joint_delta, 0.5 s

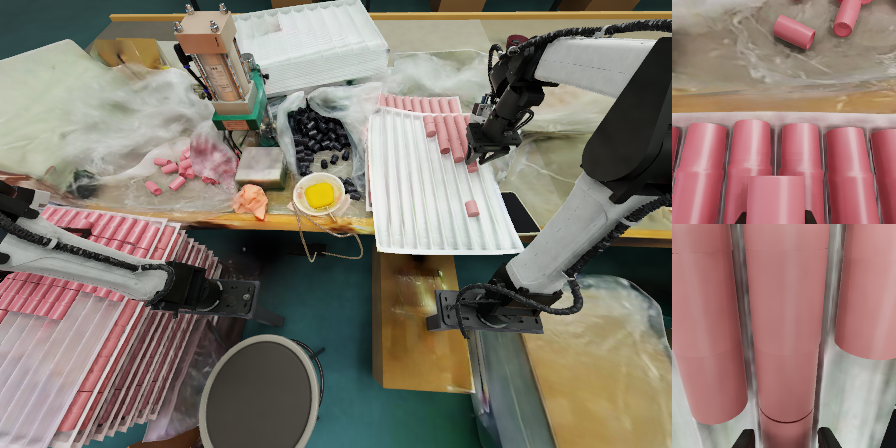R joints -1 109 86 -67 0 -2, 355 -319 83, 0 0 -100, 2 -100 0, 31. L joints 93 100 67 -64 44 100, 106 593 97, 70 -7 -71, -9 -100 1, 23. Camera -86 1 555, 46 5 -89, 5 -100 -3

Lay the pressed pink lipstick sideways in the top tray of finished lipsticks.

R499508503497499499499 L500500500500500500494
